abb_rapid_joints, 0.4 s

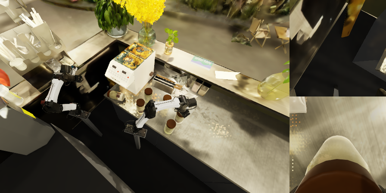R joints -61 114 115 -78 -4 -21, 218 -678 196, 18 -17 -97, -64 -77 2, 82. L joints 11 58 72 -69 1 0, 240 355 269, 57 10 -81, 18 -98 0, 93. Camera -357 -505 1226, 52 16 -84, 29 -96 0
T_ROB_R: MoveAbsJ [-61.0,113.8,115.2,-78.0,-4.0,-21.2], vmax, fine, tool0;
T_ROB_R: g_MoveTo 81.9;
T_ROB_L: MoveAbsJ [10.9,57.6,72.2,-68.9,0.6,0.2], vmax, fine, tool0;
T_ROB_L: g_MoveTo 93.3;

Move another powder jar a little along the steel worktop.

T_ROB_R: MoveAbsJ [-61.5,121.3,117.0,-78.5,-3.9,-21.2], vmax, fine, tool0;
T_ROB_R: g_MoveTo 62.5;
T_ROB_L: MoveAbsJ [10.9,58.1,74.1,-71.0,2.2,1.6], vmax, fine, tool0;
T_ROB_L: g_MoveTo 94.6;
